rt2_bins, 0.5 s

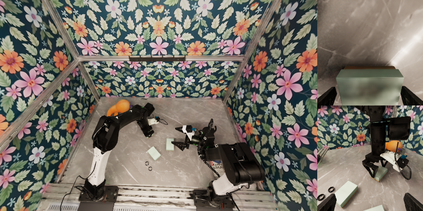R 283 -112 155, 27 96 -7, 96 -28 -3, 92. L 379 82 34, 3 -5 -100, -83 -56 0, 92. Camera -103 -46 853, 67 5 -74, 4 -100 -3

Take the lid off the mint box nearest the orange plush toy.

0 128 128 128 128 128 128 1 128 128 128 128 128 128 0
